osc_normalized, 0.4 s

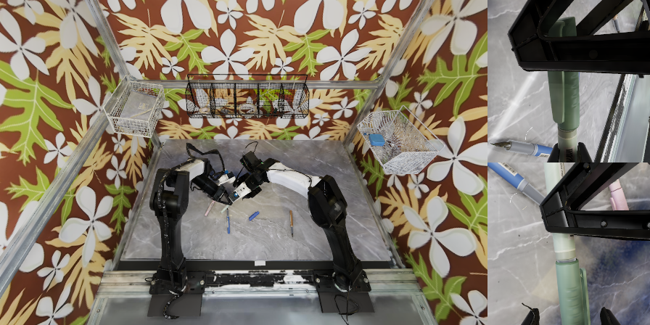R 351 67 76, 5 44 -90, 71 62 34, 40. L 302 124 76, -35 -72 -60, -49 -40 77, 10. Camera -119 67 884, 63 -1 -78, -1 -100 0

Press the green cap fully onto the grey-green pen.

[-0.005, 0.006, 0.006, 0.000, 0.000, 0.000, 0.13, 0.000, 0.000, 0.000, 0.000, 0.000, 0.000, 1.00]
